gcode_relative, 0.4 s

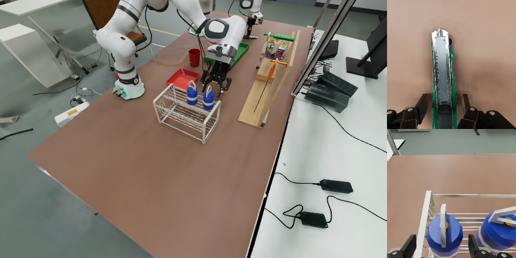R 580 -523 221, 0 -73 -68, -100 1 0, 80. L 437 641 14, 0 0 -100, 31 -95 0, 53. Camera 814 -1087 757, -30 51 -80, 87 50 -1

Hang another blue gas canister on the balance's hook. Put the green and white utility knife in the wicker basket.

T1 G91 G1 X-44.1 Y31.5 Z33.9 A-2.4 B0.1 C10.9 S79.7
T2 G91 G1 X0.0 Y0.0 Z0.0 A0.0 B0.0 C0.0 S52.4
